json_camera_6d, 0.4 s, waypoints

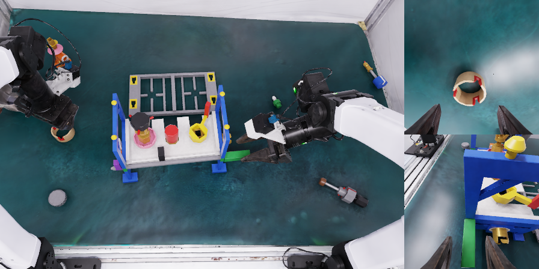R 95 34 674, -87 33 36, -15 -89 43, 42. L -355 -36 732, -7 41 91, 91 40 -11, 64. Camera 724, 5 -44 -90
{"right": {"position": [0.095, 0.034, 0.674], "rotation": [-0.461, -0.324, -0.826, -0.155, -0.887, 0.435], "gripper": 0.042}, "left": {"position": [-0.355, -0.036, 0.732], "rotation": [0.409, -0.819, 0.403, 0.910, 0.399, -0.114], "gripper": 0.064}}

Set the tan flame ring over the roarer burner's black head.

{"right": {"position": [0.095, 0.034, 0.674], "rotation": [-0.461, -0.324, -0.826, -0.155, -0.887, 0.435], "gripper": 0.043}, "left": {"position": [-0.355, -0.029, 0.742], "rotation": [0.408, -0.809, 0.424, 0.912, 0.387, -0.140], "gripper": 0.065}}
